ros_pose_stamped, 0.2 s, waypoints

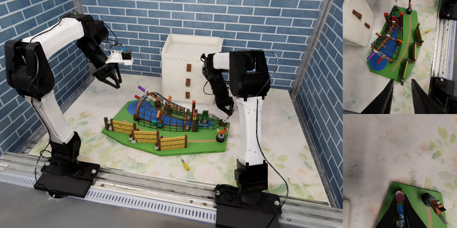R 365 -237 93, 4 -43 -90, -99 -15 3, 12. L 251 196 249, 7 -49 -87, -99 -16 1, 36. Camera -467 -153 704, 77 15 -62, 20 -98 0
right_pose: {position: {x: 0.3648, y: -0.2369, z: 0.0930}, orientation: {x: 0.740, y: -0.635, z: 0.158, w: 0.153}}
right_gripper: {position: 0.0121}
left_pose: {position: {x: 0.2514, y: 0.1960, z: 0.2494}, orientation: {x: 0.736, y: -0.627, z: 0.193, w: 0.169}}
left_gripper: {position: 0.0363}

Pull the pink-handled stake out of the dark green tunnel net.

right_pose: {position: {x: 0.3669, y: -0.2333, z: 0.0923}, orientation: {x: 0.741, y: -0.636, z: 0.161, w: 0.145}}
right_gripper: {position: 0.0000}
left_pose: {position: {x: 0.2521, y: 0.1964, z: 0.2500}, orientation: {x: 0.735, y: -0.627, z: 0.194, w: 0.168}}
left_gripper: {position: 0.0370}
